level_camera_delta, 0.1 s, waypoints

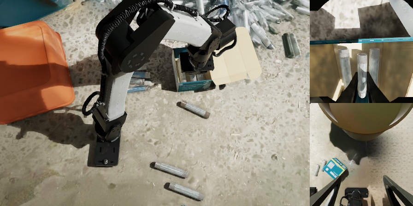R 124 442 -277, 44 90 -1, -2 0 -100, 94. L 130 725 453, 0 98 19, 100 -1 8, 19. Camera 750, 0 91 42, 100 0 0

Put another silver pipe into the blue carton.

R500500500 L491499507503496503487
